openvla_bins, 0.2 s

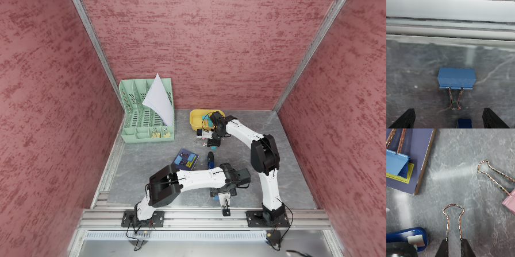R 96 98 966, -38 55 74, 14 -76 64, 15. L 140 321 787, 4 58 82, -100 6 1, 73. Camera 886, 1 -61 -79

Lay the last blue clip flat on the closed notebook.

128 128 128 128 128 128 0 128 128 128 128 127 129 201
